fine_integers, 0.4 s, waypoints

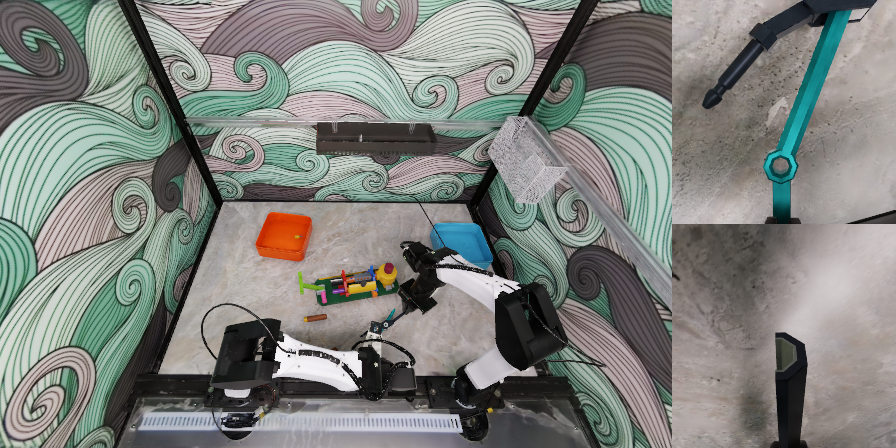R 214 -169 63, -15 21 -97, -81 -58 0, 7. L 70 -38 59, 47 -12 -88, -25 -97 -1, 7. Camera -135 54 887, 65 0 -76, 1 -100 1
21385,-16903,6292,-26658,13738,3515,713,7009,-3804,5887,29647,-3817,7587,736

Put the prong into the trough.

21385,-16904,6291,-26651,13735,3526,482,7906,-5138,5994,29432,-3833,7508,482
